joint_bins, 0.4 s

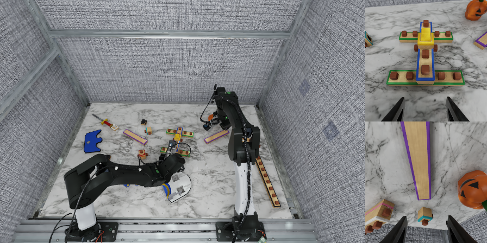R joints 6 136 129 -75 12 -110, 496 -291 88, 15 -20 -97, 90 43 6, 53. L joints -58 107 55 7 -38 -31, 318 -18 64, 82 -15 -56, -19 -98 -1, 53. Camera -128 -60 869, 64 -1 -77, 0 -100 1

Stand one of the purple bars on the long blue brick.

127 130 124 134 128 121 146 128 128 128 129 128 129 147
